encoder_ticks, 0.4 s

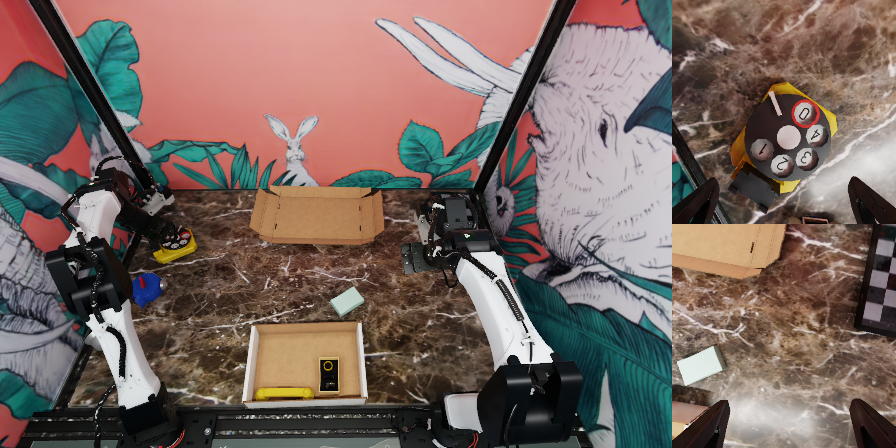R joints 4 77 71 -53 -3 -5, 330 -270 193, 49 8 -87, 17 -99 0, 83. L joints 20 132 122 -65 14 44, 489 439 93, 31 -14 -94, -43 -90 -1, 95. Camera -126 -58 870, 64 -1 -77, -1 -100 0
2095,2920,2851,1443,2011,1995,83,2276,3545,3432,1308,2207,2547,95

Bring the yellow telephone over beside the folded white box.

2095,2920,2851,1443,2011,1995,83,2270,3554,3403,1347,2207,2543,96
